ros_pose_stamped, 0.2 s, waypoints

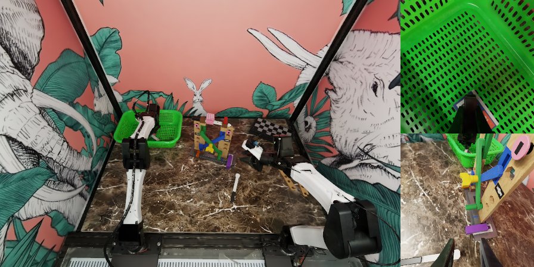R 322 -146 186, 42 74 -52, 90 -43 11, 30. L 591 371 32, 32 39 -86, 80 -61 2, 13. Camera -122 54 879, 64 0 -77, 1 -100 1
right_pose: {position: {x: 0.3224, y: -0.1462, z: 0.1863}, orientation: {x: -0.724, y: -0.487, z: -0.436, w: 0.220}}
right_gripper: {position: 0.0303}
left_pose: {position: {x: 0.5909, y: 0.3710, z: 0.0320}, orientation: {x: -0.863, y: -0.431, z: -0.241, w: 0.107}}
left_gripper: {position: 0.0131}

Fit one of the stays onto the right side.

right_pose: {position: {x: 0.3320, y: -0.0861, z: 0.1963}, orientation: {x: -0.703, y: -0.503, z: -0.454, w: 0.213}}
right_gripper: {position: 0.0300}
left_pose: {position: {x: 0.5969, y: 0.3691, z: 0.0620}, orientation: {x: -0.852, y: -0.447, z: -0.262, w: 0.079}}
left_gripper: {position: 0.0000}
